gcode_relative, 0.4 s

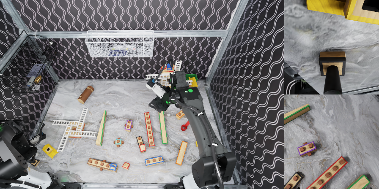R 360 -159 280, 41 56 -72, 82 -58 2, 70. L 140 484 65, -25 9 -96, -38 -93 1, 33. Camera -101 -108 914, 62 1 -79, 1 -100 -1

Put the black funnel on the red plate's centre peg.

T2 G91 G1 X-2.4 Y0.5 Z-9.3 A0.0 B0.0 C0.0 S33.8
